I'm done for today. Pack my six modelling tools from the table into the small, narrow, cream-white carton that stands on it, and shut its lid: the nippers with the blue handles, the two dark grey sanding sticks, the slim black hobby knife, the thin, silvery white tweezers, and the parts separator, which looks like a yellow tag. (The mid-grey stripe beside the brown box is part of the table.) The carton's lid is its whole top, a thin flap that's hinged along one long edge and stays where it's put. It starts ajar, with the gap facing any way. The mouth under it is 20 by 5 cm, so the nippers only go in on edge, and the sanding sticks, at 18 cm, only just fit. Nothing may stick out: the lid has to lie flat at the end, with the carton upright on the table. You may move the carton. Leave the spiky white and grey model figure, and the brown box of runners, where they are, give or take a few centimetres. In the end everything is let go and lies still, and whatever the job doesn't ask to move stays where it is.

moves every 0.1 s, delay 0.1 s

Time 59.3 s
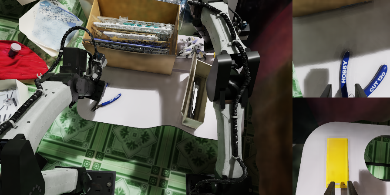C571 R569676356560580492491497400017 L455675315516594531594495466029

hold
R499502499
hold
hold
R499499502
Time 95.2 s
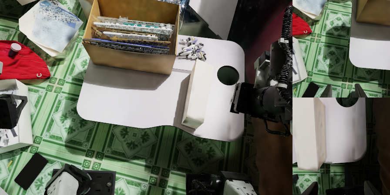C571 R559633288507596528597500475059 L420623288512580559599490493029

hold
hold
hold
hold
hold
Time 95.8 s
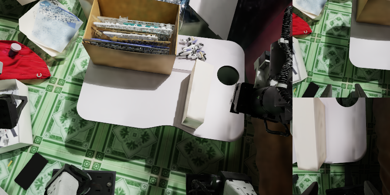C571 R559633288507596528597500475059 L420623288512580559599490493029

done
